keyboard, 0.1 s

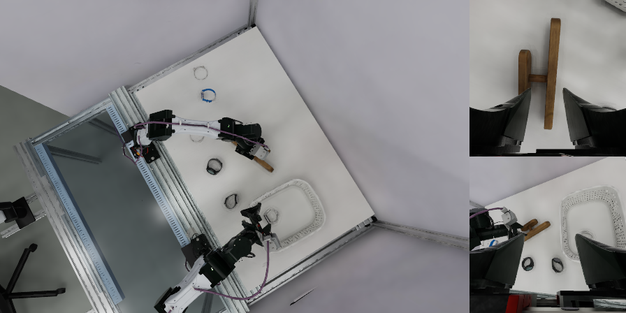R 117 1047 -88, 76 36 54, 42 37 -83, 85. L 91 1300 185, 54 76 -36, -56 1 -83, 52. Camera 1397, 1 99 12, 100 -1 0

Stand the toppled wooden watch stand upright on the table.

L> f1 x1
